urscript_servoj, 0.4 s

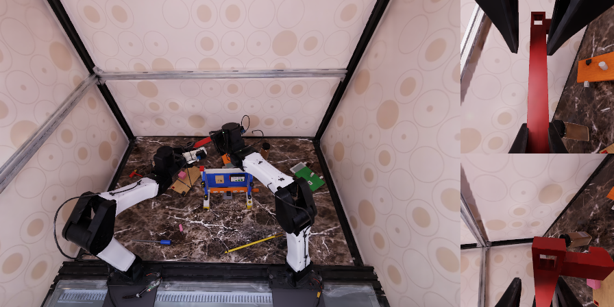R joints 32 112 94 -4 -4 83, 496 21 264, 75 55 -36, -23 -29 -93, 34. L joints -23 94 54 29 3 64, 463 110 235, 89 -42 -18, -33 -35 -88, 20. Camera -121 -72 885, 64 2 -77, 2 -100 -1
servoj([0.5671, 1.9464, 1.6452, -0.0671, -0.0675, 1.4445]) # right
rq_move(162) # right
servoj([-0.3932, 1.6353, 0.9509, 0.5064, 0.0586, 1.1122]) # left
rq_move(201) # left

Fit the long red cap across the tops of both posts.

servoj([0.5614, 1.8119, 1.5316, -0.1069, -0.0727, 1.4236]) # right
rq_move(161) # right
servoj([-0.3940, 1.6314, 0.9480, 0.5076, 0.0559, 1.1120]) # left
rq_move(255) # left
